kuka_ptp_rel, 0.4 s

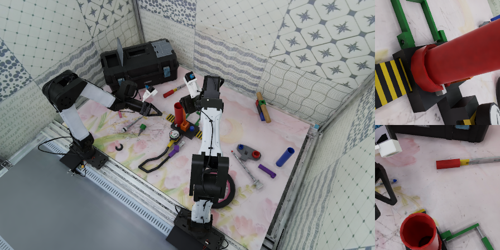R joints 27 97 87 -34 -30 -23, 375 -18 246, 31 73 -61, 90 -43 -5, 65. L joints -7 95 33 23 50 -22, 332 132 80, 38 -83 -40, -37 -53 76, 70. Camera -131 -339 964, 46 30 -84, 54 -84 0

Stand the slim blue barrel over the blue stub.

R: PTP_REL {A1 -6.34, A2 -5.49, A3 -4.79, A4 -2.22, A5 2.33, A6 3.21}
R: GRIP(66.0)
L: GRIP(70.3)
